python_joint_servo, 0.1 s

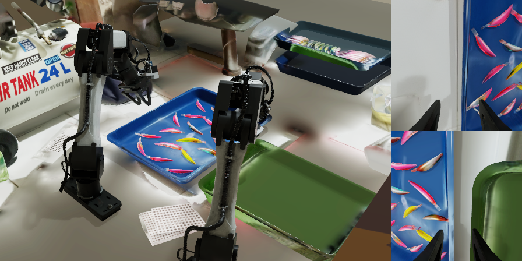R joints 28 124 100 -46 -11 31, 423 37 83, 21 33 -92, 2 -94 -34, 38. L joints 36 126 104 -69 23 33, 378 427 82, 22 -33 -92, 3 -94 34, 52. Camera -465 -600 850, 61 56 -56, 68 -74 0
right.servo_j([0.492, 2.168, 1.751, -0.801, -0.196, 0.548])
right.gripper.move(0.038)
left.servo_j([0.631, 2.199, 1.818, -1.206, 0.404, 0.574])
left.gripper.move(0.052)

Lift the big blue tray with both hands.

right.servo_j([0.494, 2.171, 1.757, -0.797, -0.204, 0.554])
left.servo_j([0.636, 2.209, 1.833, -1.232, 0.422, 0.587])
left.gripper.move(0.051)
